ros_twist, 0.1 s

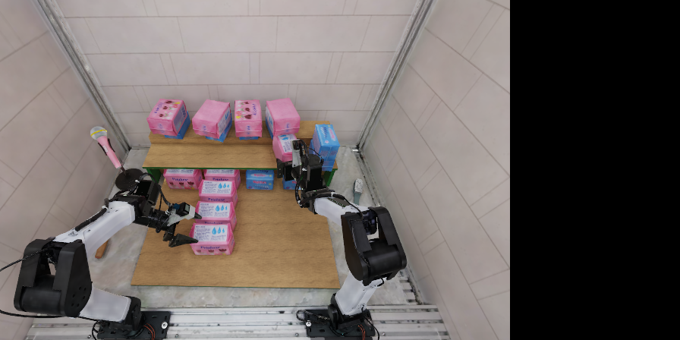R 504 -192 188, 93 23 -28, -24 97 1, 92. L 247 134 140, -2 -86 -51, 100 -2 0, 80. Camera -105 -59 860, 64 0 -77, -1 -100 -1

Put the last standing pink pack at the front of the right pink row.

right_twist: {linear: {x: 0.002, y: 0.003, z: 0.008}, angular: {x: 0.07, y: -0.01, z: -0.02}}
right_gripper: {position: 0.050}
left_twist: {linear: {x: 0.028, y: 0.000, z: 0.036}, angular: {x: 0.02, y: 0.10, z: 0.19}}
left_gripper: {position: 0.093}
